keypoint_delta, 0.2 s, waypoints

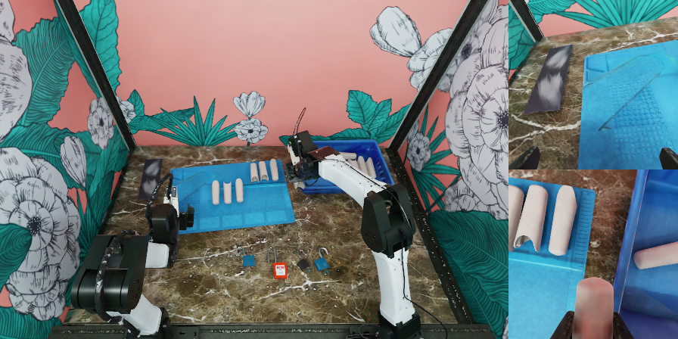R 155 784 624, -10 87 49, 97 -2 22, 28. L -268 811 502, -17 43 89, 98 19 10, 96. Camera 891, 1 77 64, 100 -1 0

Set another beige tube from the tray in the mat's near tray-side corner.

R474478476515490521478492509 L500500500
